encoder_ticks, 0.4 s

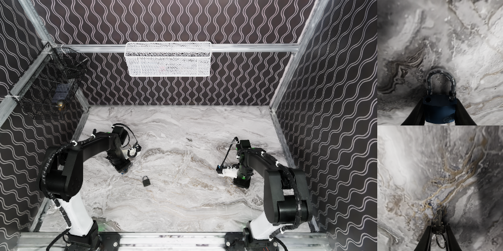R joints 3 90 48 -48 0 -68, 242 -297 19, -1 -1 -100, 94 -34 -1, 18. L joints -9 107 66 -49 -1 36, 319 254 16, -1 1 -100, -71 -71 0, 37. Camera -121 -66 892, 63 0 -78, 0 -100 0
2077,3076,2594,1503,2053,1272,18,1940,3271,2803,1488,2042,2463,37

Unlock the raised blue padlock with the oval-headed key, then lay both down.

2077,3076,2594,1500,2053,1272,0,1940,3272,2803,1487,2042,2462,57
